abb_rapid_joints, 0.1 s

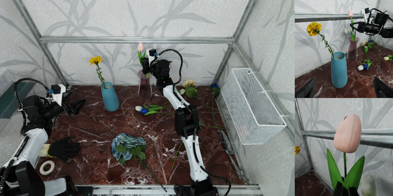R joints 17 144 132 21 -25 7, 660 -28 317, 74 66 13, 68 -74 -6, 3. L joints 19 73 49 13 58 8, 378 282 299, 76 -64 -10, -65 -76 2, 94. Camera -115 -63 885, 64 0 -77, 0 -100 0
T_ROB_R: MoveAbsJ [17.5,143.9,132.1,20.9,-24.8,6.8], vmax, fine, tool0;
T_ROB_R: g_MoveTo 3.2;
T_ROB_L: MoveAbsJ [19.4,72.9,49.1,13.4,58.4,7.8], vmax, fine, tool0;
T_ROB_L: g_MoveTo 94.4;

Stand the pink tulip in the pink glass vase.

T_ROB_R: MoveAbsJ [17.1,142.8,135.6,1.1,-26.1,-1.2], vmax, fine, tool0;
T_ROB_R: g_MoveTo 0.0;
T_ROB_L: g_MoveTo 94.8;
